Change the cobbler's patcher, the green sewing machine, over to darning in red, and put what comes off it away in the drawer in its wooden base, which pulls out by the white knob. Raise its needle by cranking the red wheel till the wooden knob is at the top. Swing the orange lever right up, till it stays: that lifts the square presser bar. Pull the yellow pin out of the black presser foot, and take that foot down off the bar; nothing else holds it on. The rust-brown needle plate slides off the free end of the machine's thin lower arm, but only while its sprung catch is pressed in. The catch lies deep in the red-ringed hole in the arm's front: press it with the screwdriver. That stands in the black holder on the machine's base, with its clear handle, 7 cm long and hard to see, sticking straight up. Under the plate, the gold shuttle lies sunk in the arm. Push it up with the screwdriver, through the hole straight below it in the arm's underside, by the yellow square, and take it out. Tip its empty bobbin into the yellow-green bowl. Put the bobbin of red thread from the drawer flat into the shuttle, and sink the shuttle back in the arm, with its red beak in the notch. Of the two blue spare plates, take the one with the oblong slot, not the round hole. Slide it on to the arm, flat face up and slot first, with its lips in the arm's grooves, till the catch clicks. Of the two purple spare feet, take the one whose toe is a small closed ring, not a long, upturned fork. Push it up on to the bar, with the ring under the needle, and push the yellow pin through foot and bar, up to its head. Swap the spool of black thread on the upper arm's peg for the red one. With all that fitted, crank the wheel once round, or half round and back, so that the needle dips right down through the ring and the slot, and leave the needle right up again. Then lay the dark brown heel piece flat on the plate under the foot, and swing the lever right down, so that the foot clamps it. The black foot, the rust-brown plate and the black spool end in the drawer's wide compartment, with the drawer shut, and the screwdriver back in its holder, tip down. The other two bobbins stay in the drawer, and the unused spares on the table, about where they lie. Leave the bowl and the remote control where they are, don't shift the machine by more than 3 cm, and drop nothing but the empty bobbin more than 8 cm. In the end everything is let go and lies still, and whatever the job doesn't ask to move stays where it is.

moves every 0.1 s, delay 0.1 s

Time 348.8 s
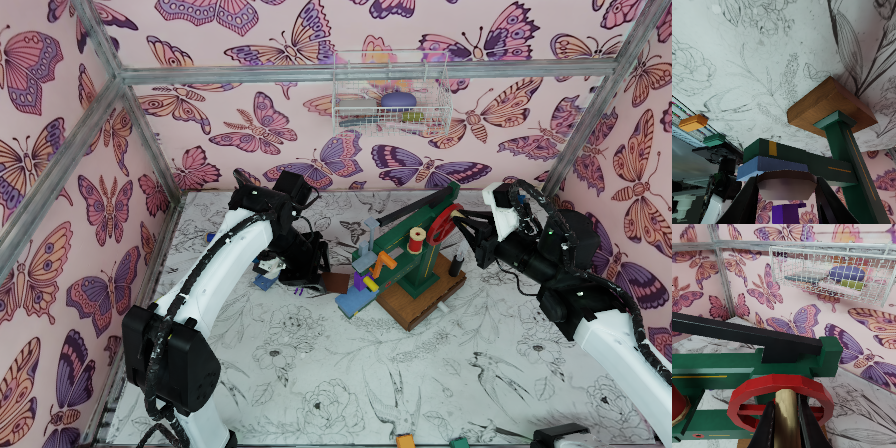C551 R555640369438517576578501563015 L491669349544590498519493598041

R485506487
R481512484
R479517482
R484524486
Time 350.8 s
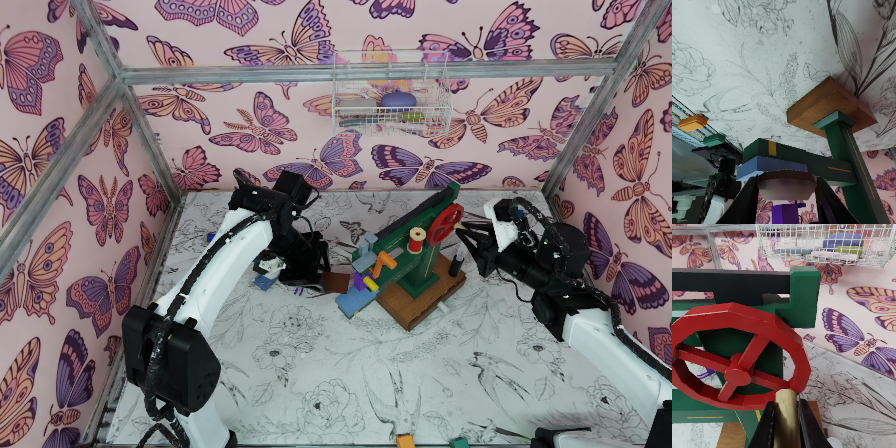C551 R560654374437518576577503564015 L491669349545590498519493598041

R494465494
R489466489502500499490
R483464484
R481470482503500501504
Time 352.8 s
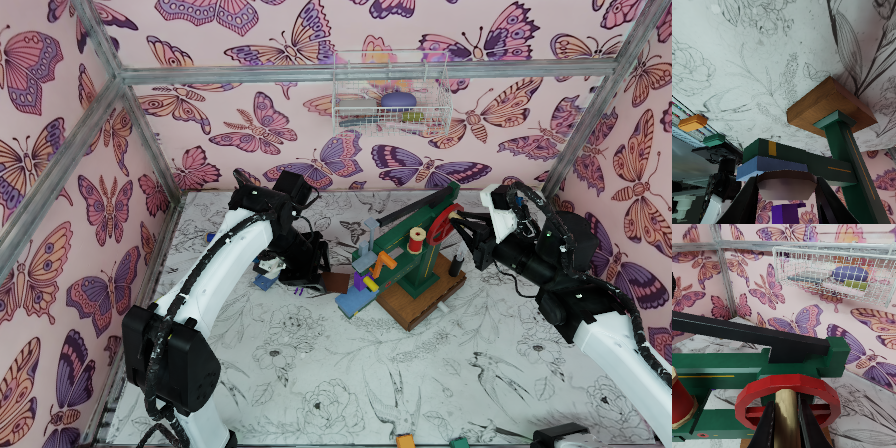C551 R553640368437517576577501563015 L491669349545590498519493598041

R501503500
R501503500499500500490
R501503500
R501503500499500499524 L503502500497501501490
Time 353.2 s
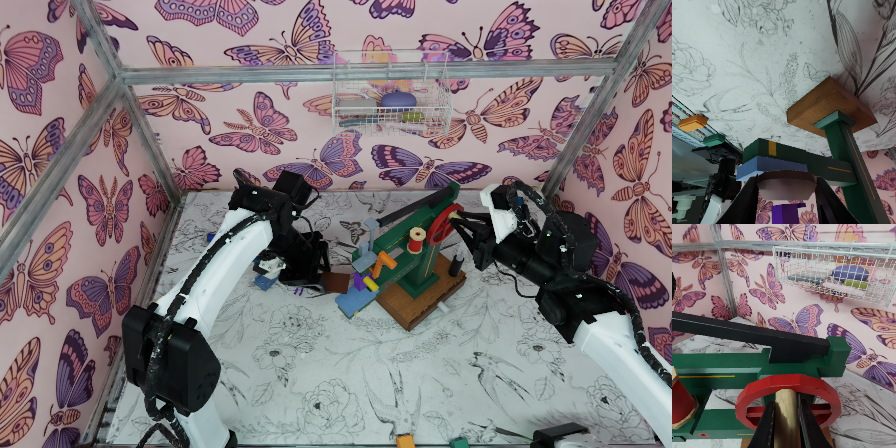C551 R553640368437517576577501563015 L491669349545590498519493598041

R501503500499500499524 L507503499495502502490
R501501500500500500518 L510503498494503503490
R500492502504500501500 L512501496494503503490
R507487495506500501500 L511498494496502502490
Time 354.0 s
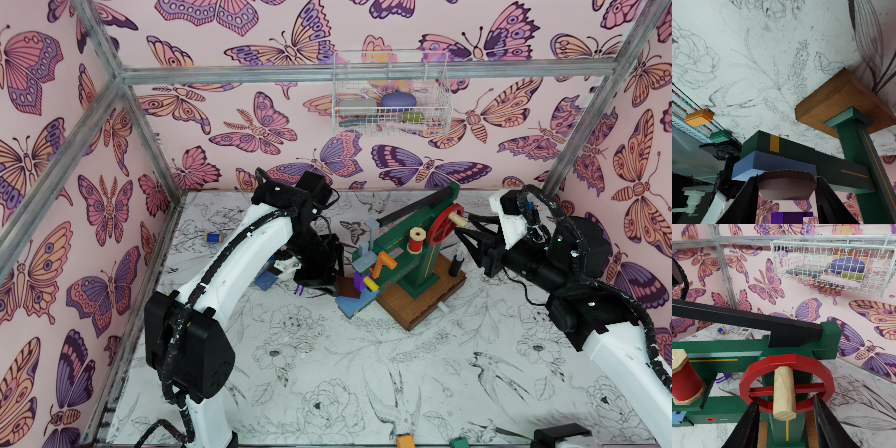C551 R558640363438518576578503563038 L498670348542590490523500597041

R488496464498500501500 L508500499
R479501466497501501500 L506500501
R477503471495503502500 L506500502
R478503477494505502500 L505501503
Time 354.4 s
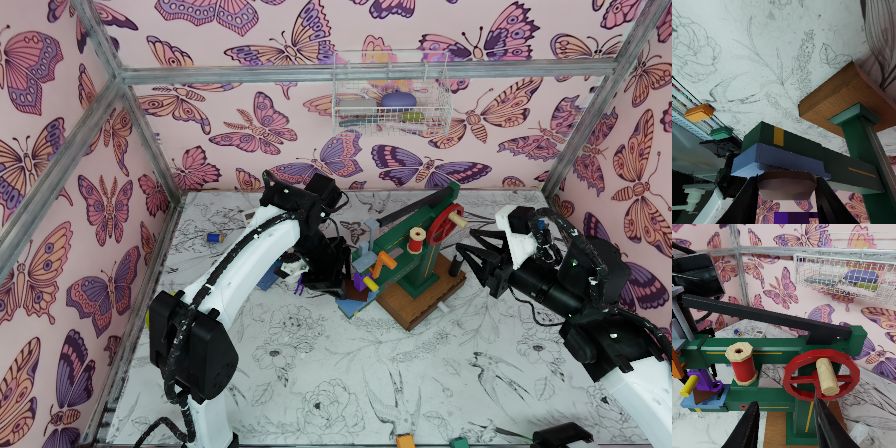C551 R553636352434516573575503566038 L501670346542590489523501597041

R478503480493506503500 L505502503
R477500482493507504500 L503503504
R477494484494508506500 L502503504
R479489487495508506500 L500504504
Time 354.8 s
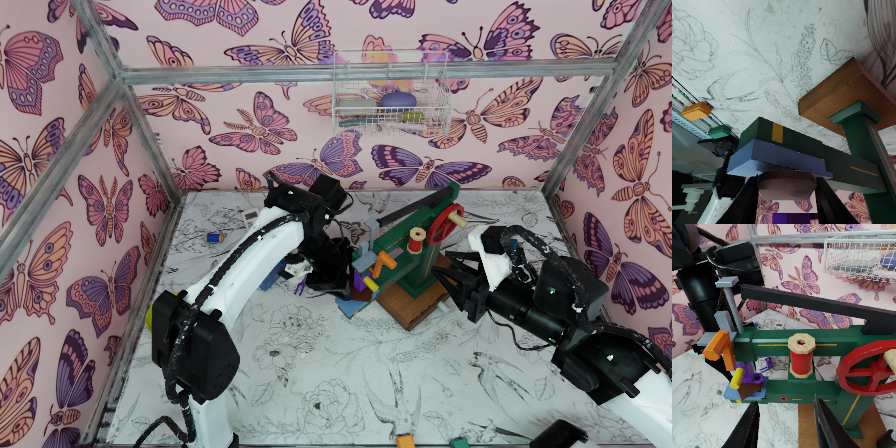C551 R542638341431521569571509569038 L503671346542590489523501597041

R491486497498509506500 L499504503
R493484502499510506500 L499505502
R493484502499509507500 L499505501
R488483499499507507500 L498505501
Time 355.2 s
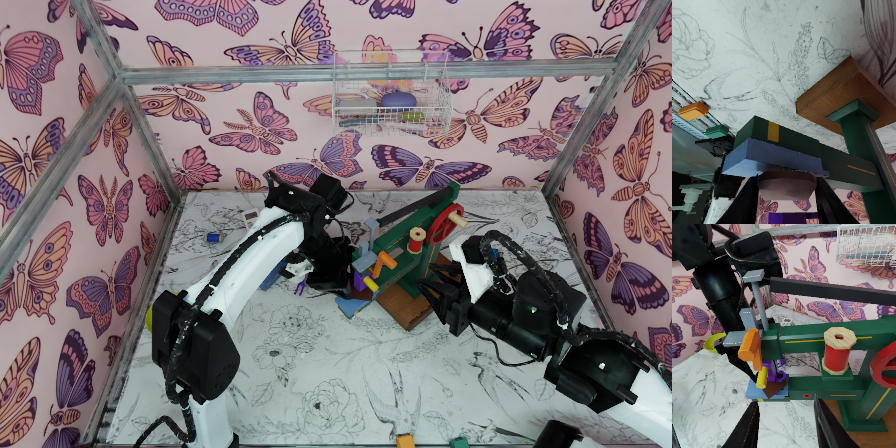C551 R533639336431524568572515567038 L504671347543590490522500597041

R490482500500507507500 L498505501
R494481502501507507500 L497505501
R496481503502506506500 L498504501
R497480503502506506500 L498503500
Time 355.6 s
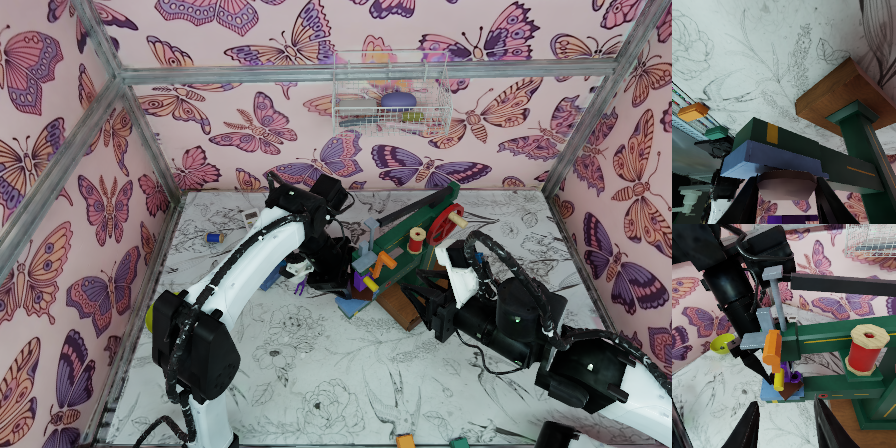C551 R528639333432526568573519566038 L503671347542590490522500598041

R496480503502505507500
R495481502502505507500
R495482502502505507500
R496480502503504507500
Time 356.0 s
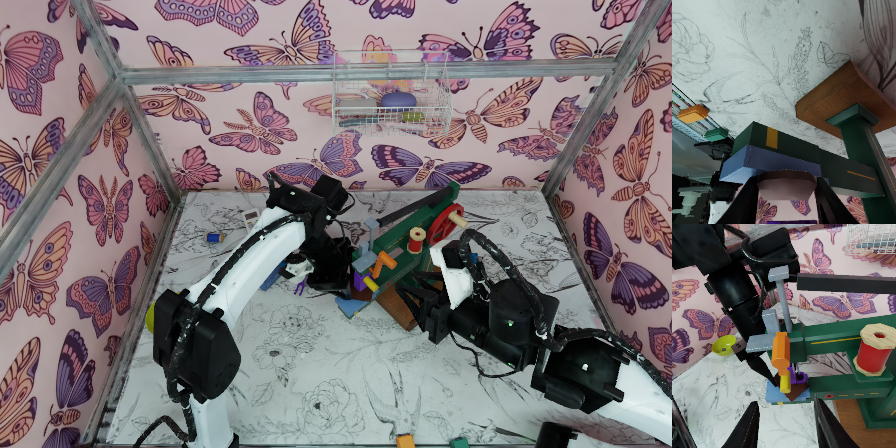C551 R526639333433527569574520564038 L503672347541591490522500598041

R499479504504504507500
R501477505504504507500
R501477505504504506500
R501477504505503506500
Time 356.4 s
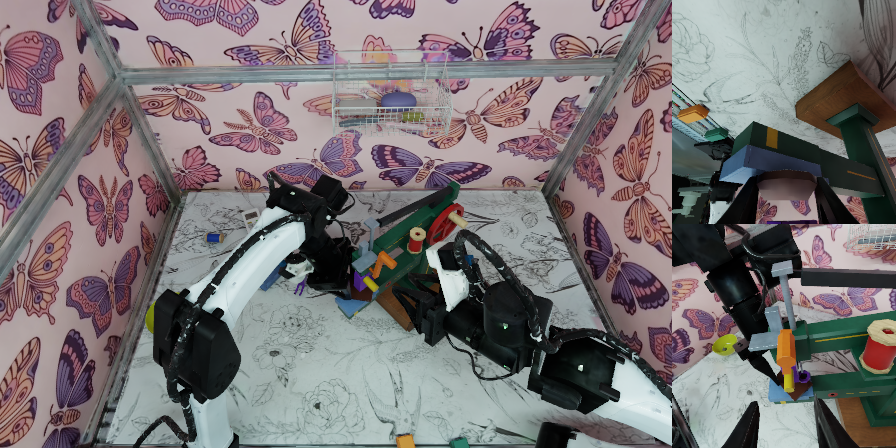C551 R525639332433527569574521563038 L503672347541591490522500598041

R501479504504503506500
R501483503504503505500
R501487502503502504500
R500492501502501503500
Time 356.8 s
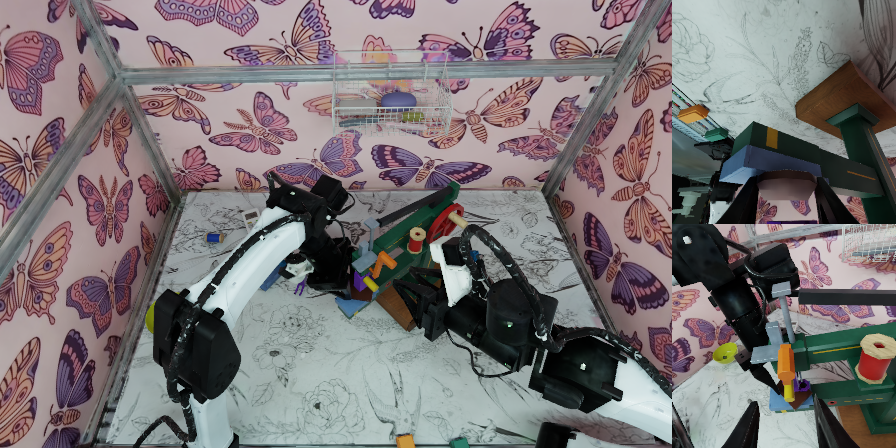C551 R525636333434524571575522562038 L503672347541591490522500598041

R500497501
R500499500
hold
hold
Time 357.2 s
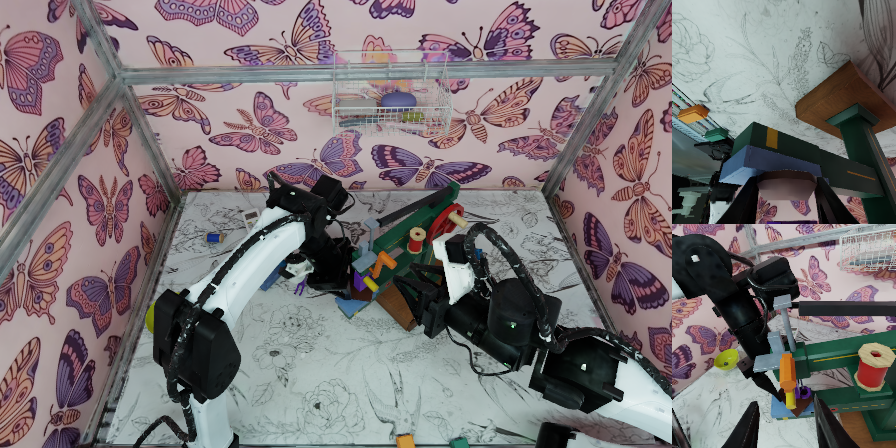C551 R525633333434520572575523562038 L503672347541591490522500598041

hold
hold
R500502500
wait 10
L500500500500500499516
L500500500500500499516
L500500500500500499512
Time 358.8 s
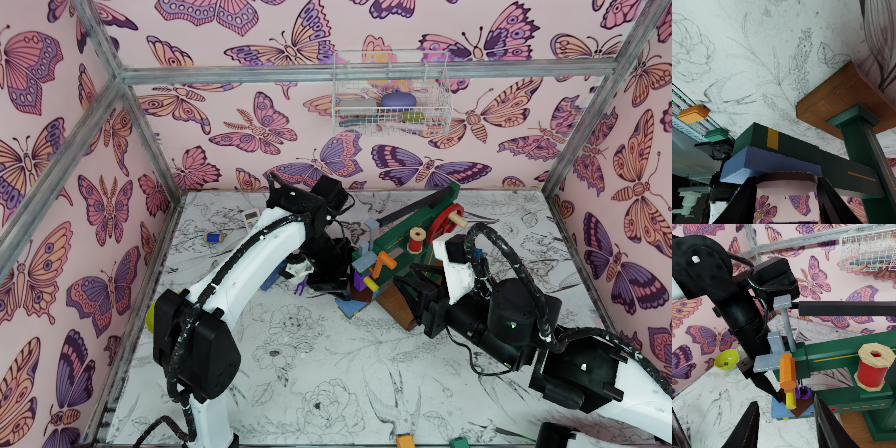C551 R525633333434520572575523562038 L503672347541591490522501598050

hold
hold
hold
R496503505 L495497501
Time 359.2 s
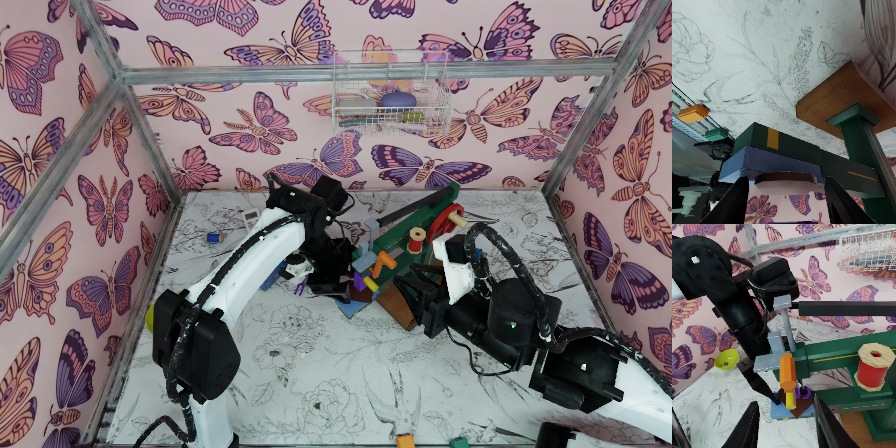C551 R525633333434520572575523562038 L503672347541590490522501598056

R492504510 L489494503
R488505514 L483491504
R485504517 L479488506502500499500
R484499517 L473487505506499498500
R485494515503500502500 L472486504510499496500
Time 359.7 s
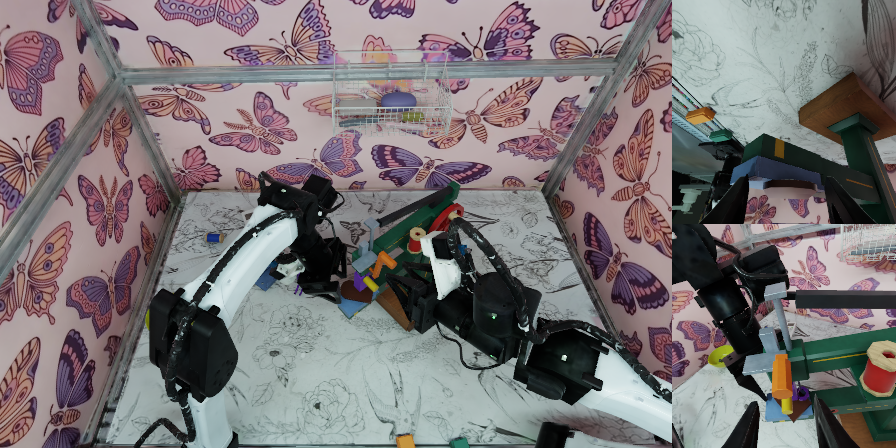C551 R522638337435524572576522561038 L498672347540591488520504598056

R488490511503499503500 L477487502510500496500
R493486506504499504500 L481488505511500496500
R496483504504499504500 L485491508511500496500
R497484503504500504500 L485494508510500496500
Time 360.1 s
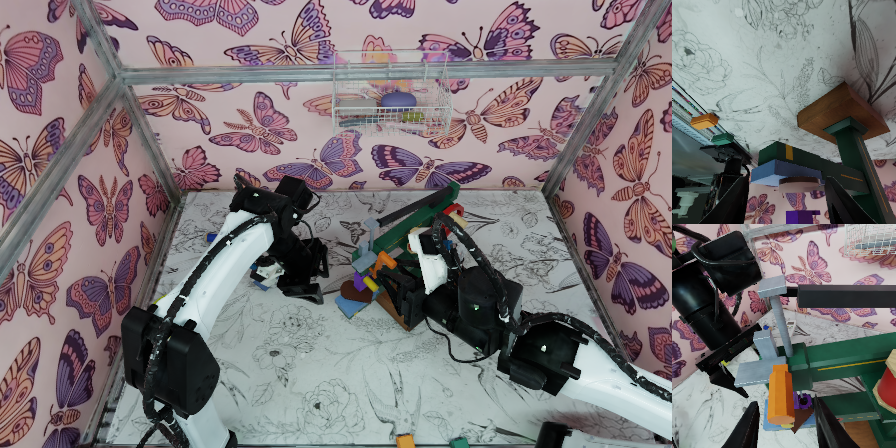C551 R519640340435525572576522561038 L490670345542590493518499598056

R498486502503500503500 L487492509510500496500
R498487503503500502500 L493490509509501496500
R498488502503500502500 L495491509509501496500
R498490502503500502500 L495492508508501496500
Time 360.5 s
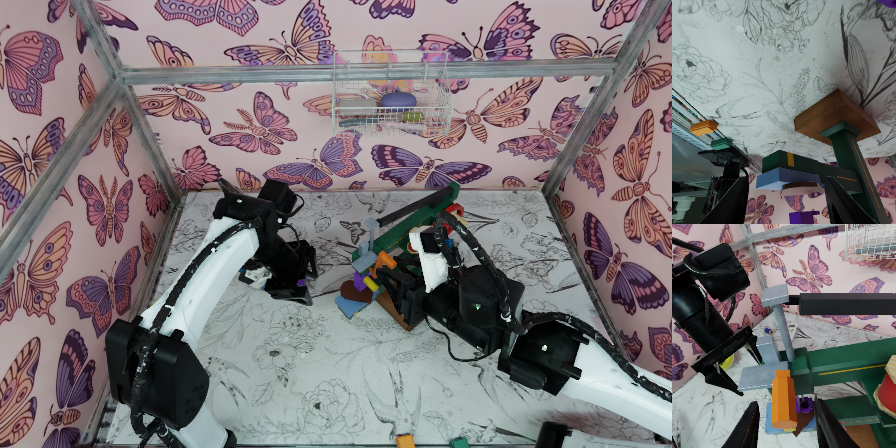C551 R519638340435523572576523561038 L485670345543590497517495598056

R499495502 L494492507508500496500
R499498501 L494491508508500496500
R500500501 L494490508508500496500
L497491508507501496500
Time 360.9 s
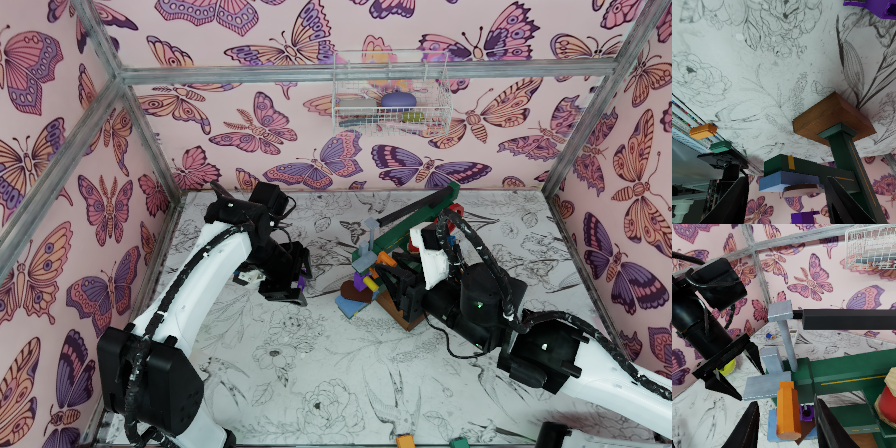C551 R519636341434521573575523562038 L482670345543590500516492598056

L500491508507501496500
L503492508506501497500
L504491508506501497500
L504491508506501497500
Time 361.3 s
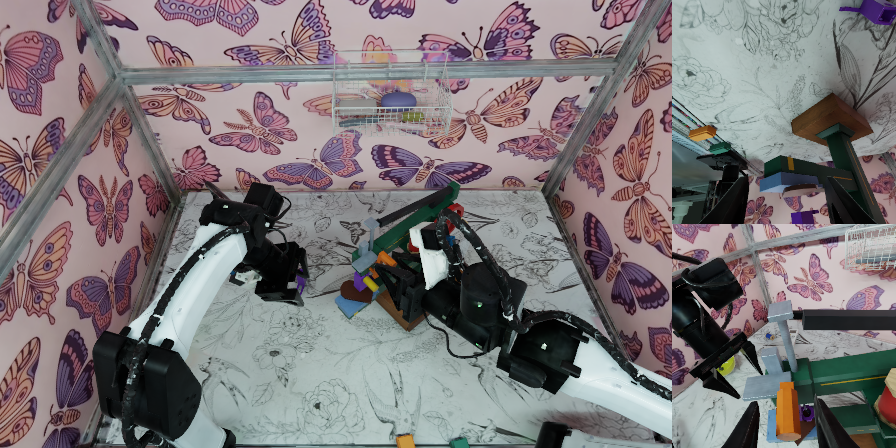C551 R519636341434521573575522562038 L480670345544590501516491598056

L504491508506501497500
L503492507505501497500
L503493505504501497500
L502495504502500498500
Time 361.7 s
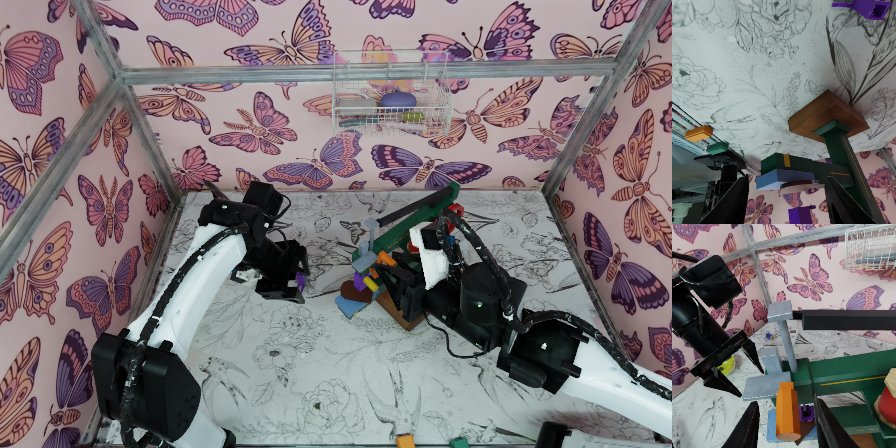C551 R519636341434521573575522562038 L481670346545589503516488598056

L501496503
L500497502
L499497502
L499498501
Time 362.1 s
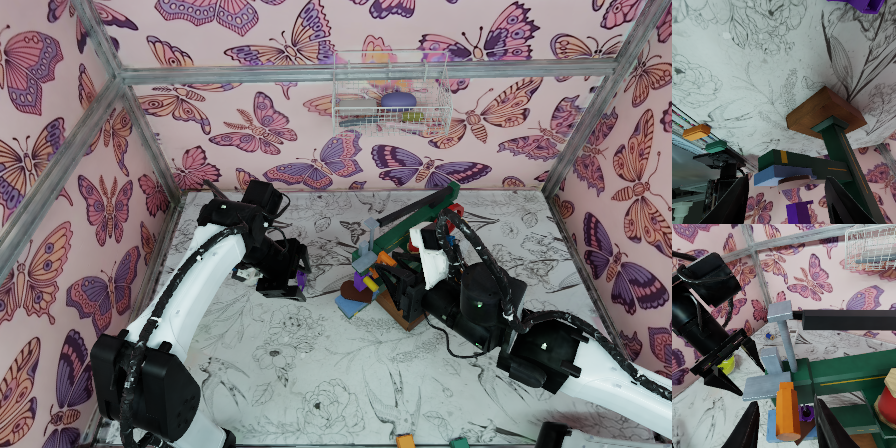C551 R519636341434521573575522562038 L482669347546589504516486598056

hold
hold
hold
hold
R500500500500500500470
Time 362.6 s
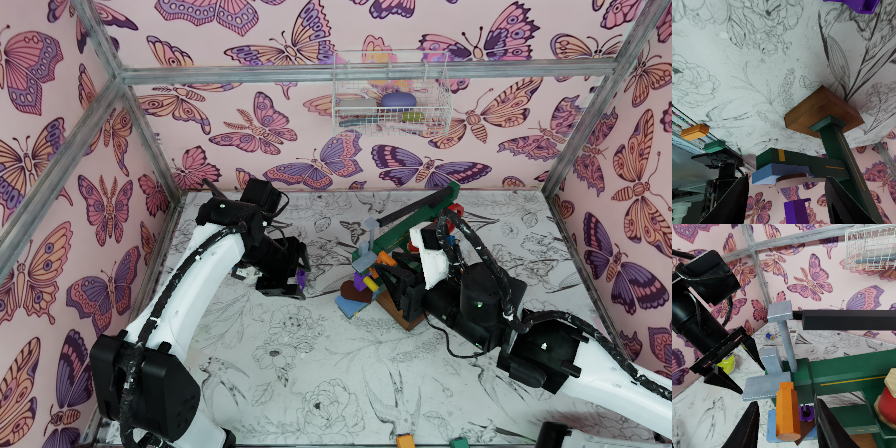C551 R519636341434521573575522562038 L481668347547588505516486598056

R500500500500500500470
R500500500500500500484
R500500500500500500494
R500500500500500500494
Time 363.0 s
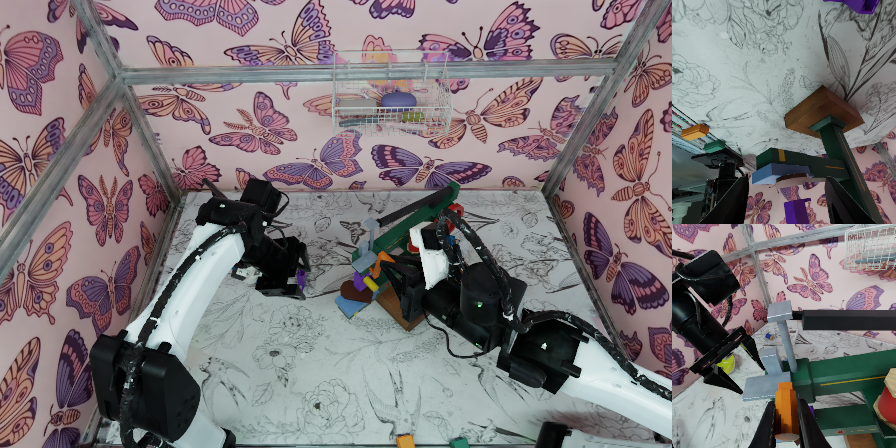C551 R519636341434521573575522562014 L481668347547588505516486598056

R500500500500500500494
R495501496503498495490
R490501491507496491490
R485502487512494485490
R482502485515492482490
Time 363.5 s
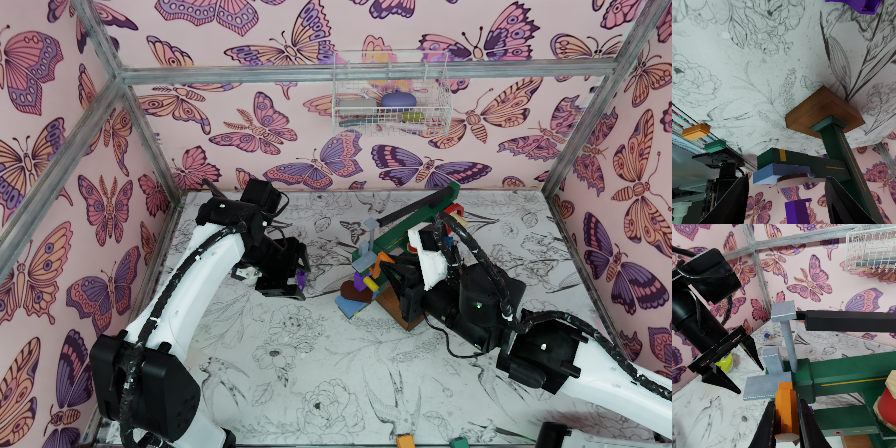C551 R518636340435521573576518562014 L481668347546588505516486598056

R480504483516491479490
R478506481517490478490
R478510482517490477490
R478513482516491476490
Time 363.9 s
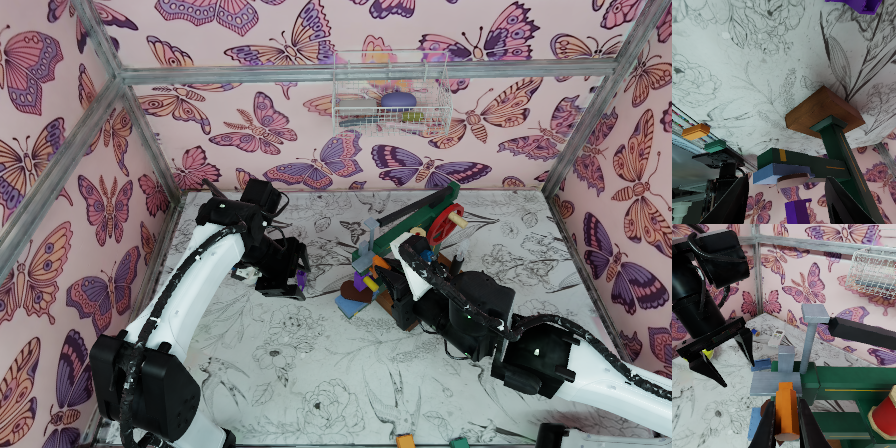C551 R516636339439521576577494564014 L481668347546588505516486598056

R478515482516491476490
R479518483516491475490
R479520483515491475490
R480523484515491474490
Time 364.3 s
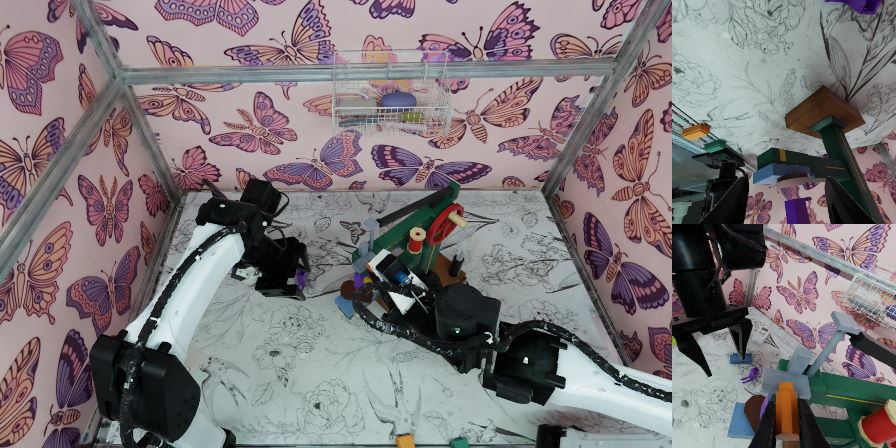C551 R514636337442521579573470561014 L481668347546588505516486598056

R480525485515491474490
R481527485515491473490
R482529486515491473490
R482531486515492472490
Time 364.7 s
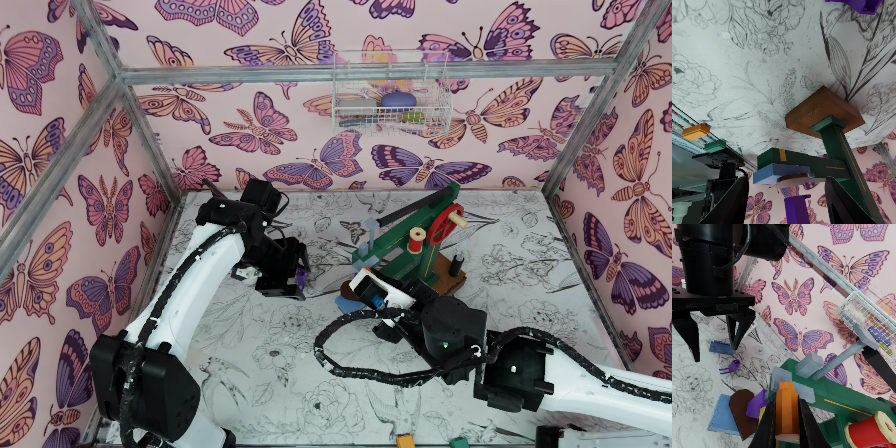C551 R512638335447519583563444554014 L481668347546588505516486598056

R483532487515492471490
R484534488516492471490
R485535489515493471490
R486536490515493470490
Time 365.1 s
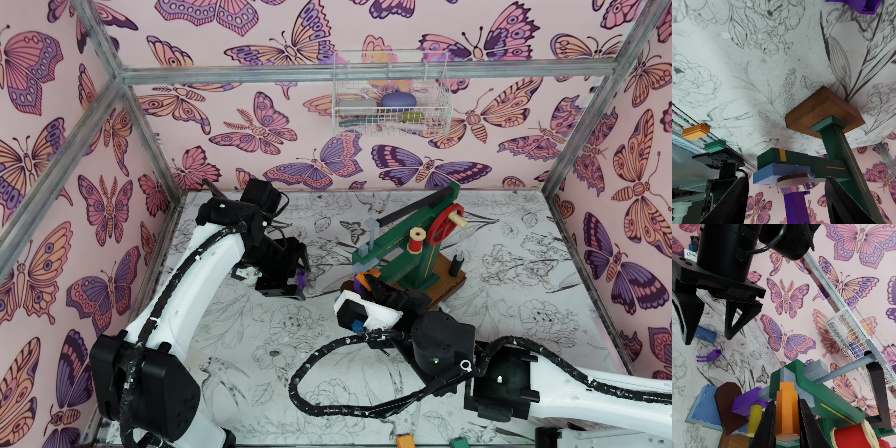C551 R510640334451516586550425543014 L481668347546588505516486598056

R488537491515493469490
R489538492515494469490
R490539493516495468490
R491539494516495468490
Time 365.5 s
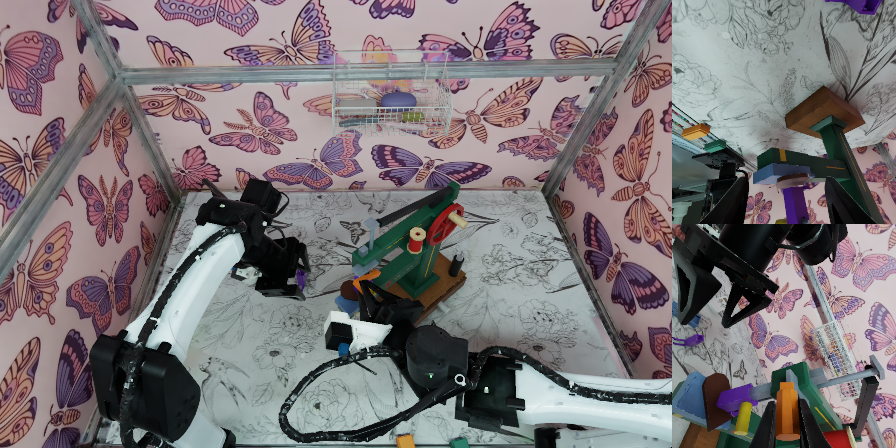C551 R509642333453511588533410529014 L481668347546588505516486598056

R492542496514495467490
R494545497513496466490
R494548497512496465490
R494551497511496463490
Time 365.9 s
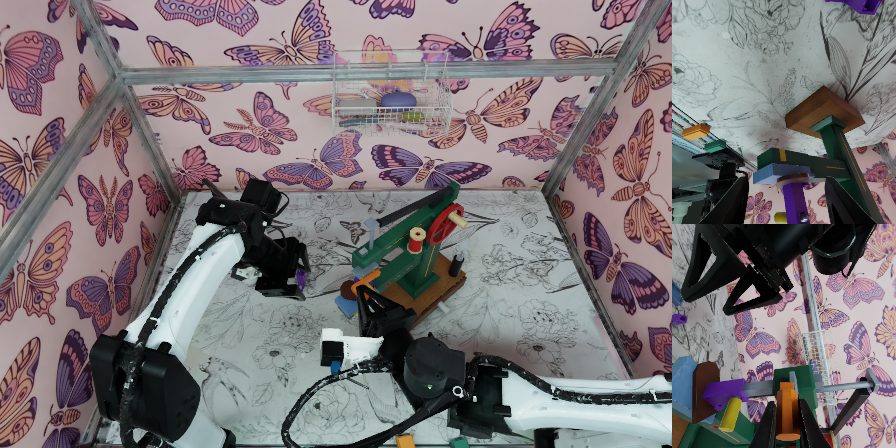C551 R508645332455506589515402514014 L481668347546588505516486598056

R494553498510496463490
R495555499509496463490
R495555499507497464490
R496557498505497465490
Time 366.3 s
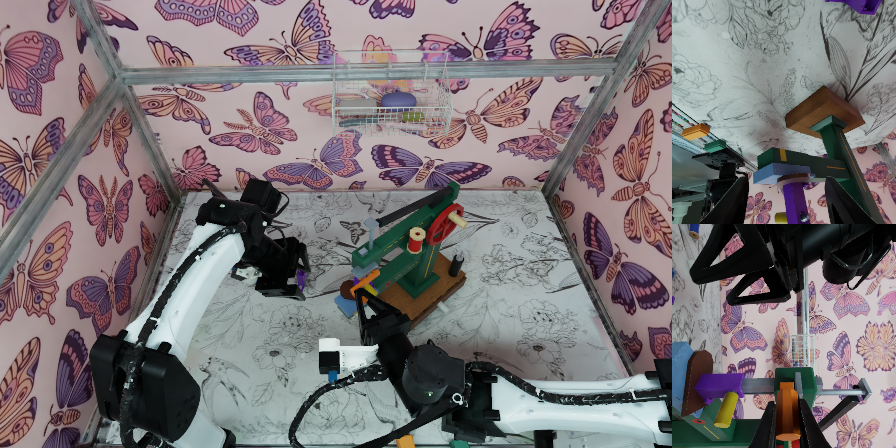C551 R508647332456501590501400502014 L481668347546588505516486598056

R496557498502497466490
R496557498501496467490
R496549498500497472490
R497542498499497477490
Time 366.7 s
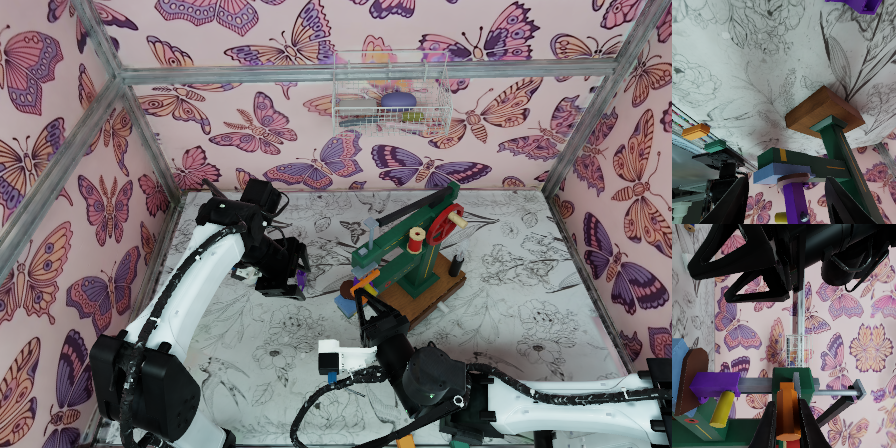C551 R508647332456499590499400498014 L481668347546588505516486598056

R497535498498497481490
R498529498498497485490
R498526497498497487490
R498522497498497490490
R498522497498497490490
R498522497498497489490
R498522497498497489490
R498522497498497489490
R498522497498497489490
R498522497498497489490
R498522497498497489490
R498522498498497490490
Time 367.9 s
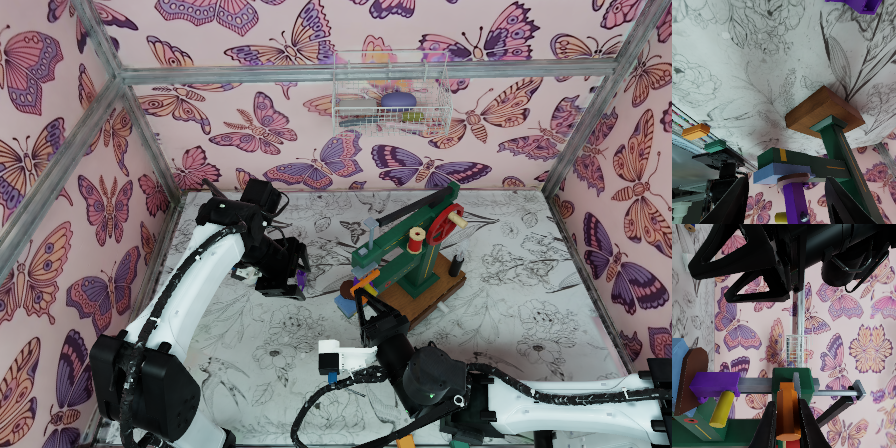C551 R508647332456499590498400498014 L481668347546588505516486598056

R498522498498497490490
R498521498498498490490
R498521498498498491490
R499521498498499491490
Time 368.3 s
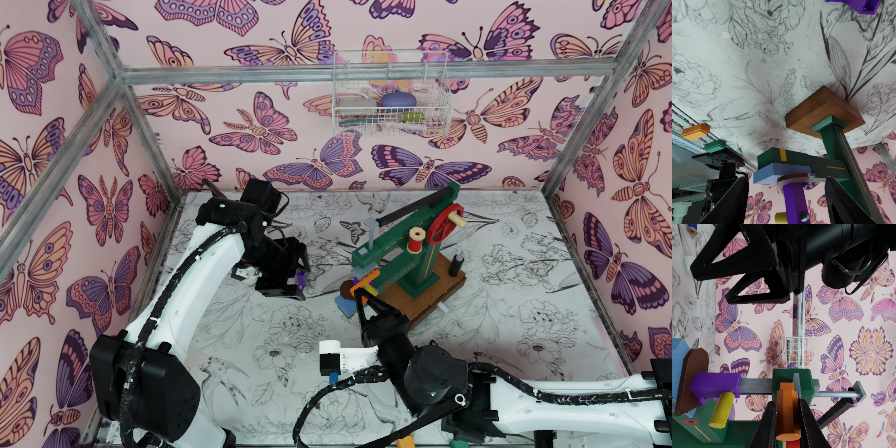C551 R508647332455499589498400498014 L481668347546588505516486598056

R499521499498499491490
R499517499498499493514
R499512499498500496514
R499508499497500500522
